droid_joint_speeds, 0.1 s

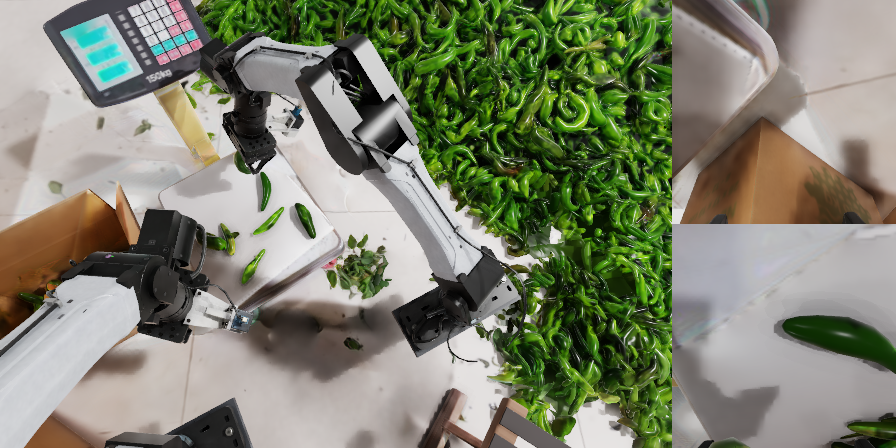R joints 19 143 116 -59 -16 105, 452 -42 178, -2 28 -96, -100 -9 0, 61. L joints -31 84 41 -46 -10 100, 201 164 211, 11 14 -98, -75 66 2, 52. Camera -1 -19 830, 34 -17 -93, -46 -89 -1

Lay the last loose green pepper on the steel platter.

[0.19, 0.26, 0.32, -0.03, 0.04, 0.21, 0.39, 0.00, 0.00, 0.00, 0.00, 0.00, 0.00, 0.44]
